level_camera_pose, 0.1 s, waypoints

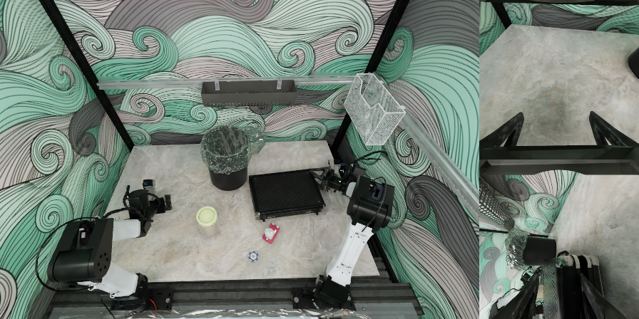R 321 802 598, -78 18 60, 27 96 6, 58. L -374 817 489, -5 57 82, 100 -4 9, 96. Camera 868, -1 76 65, 100 2 0
R580700400422518560527596506058 L407704372495557582600496509096

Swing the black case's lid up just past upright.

R579705398423522560526597498062
